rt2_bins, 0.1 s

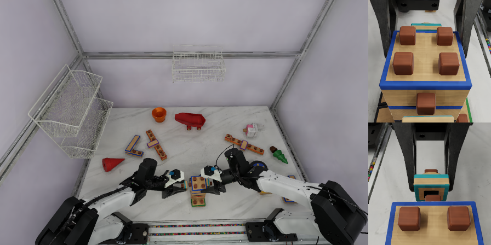R 169 -25 118, -5 87 -50, 100 5 0, 63. L 163 57 108, 5 -92 -40, -100 -6 2, 31. Camera -127 62 878, 65 -1 -76, -2 -100 0

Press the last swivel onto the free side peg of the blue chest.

0 128 128 128 128 128 128 196 128 128 129 128 128 128 255
